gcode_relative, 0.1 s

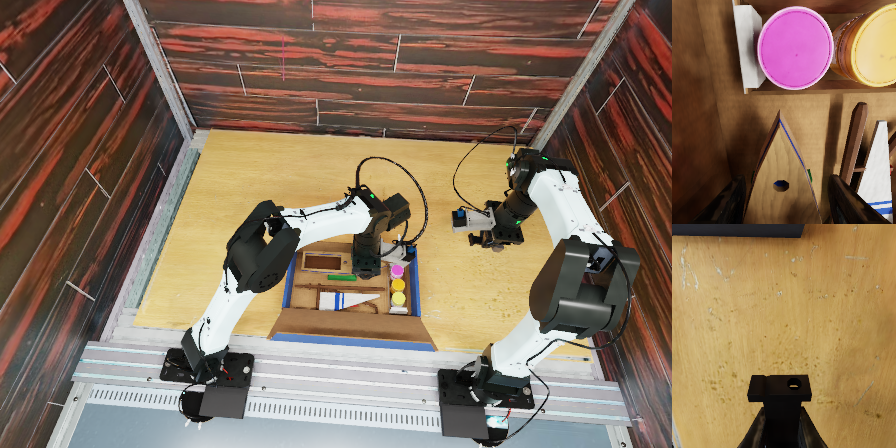R 302 -312 148, -1 13 -99, 100 3 0, 20. L 266 -39 46, -2 -6 -100, -100 0 2, 57. Camera -159 16 883, 55 3 -84, 7 -100 1

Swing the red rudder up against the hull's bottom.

T1 G91 G1 X-0.6 Y-0.8 Z10.2 A-0.3 B-0.9 C-0.1 S6.2
T2 G91 G1 X0.4 Y-0.4 Z5.9 A0.0 B0.0 C0.0 S57.0
